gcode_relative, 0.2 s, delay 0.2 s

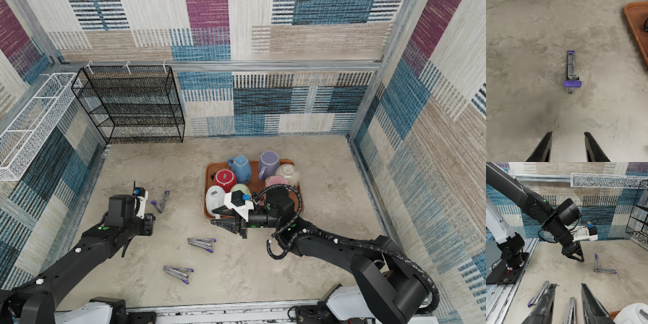R 222 16 229, 9 99 -7, 100 -9 0, 28. L 302 264 80, 62 -7 -78, -11 -99 1, 35. Camera -123 -58 883, 64 -1 -77, -3 -100 -2

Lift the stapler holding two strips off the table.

T1 G91 G1 X0.0 Y0.0 Z0.0 A0.0 B0.0 C0.0 S28.5
T2 G91 G1 X3.3 Y-0.7 Z-16.7 A-0.6 B-4.4 C0.0 S36.0
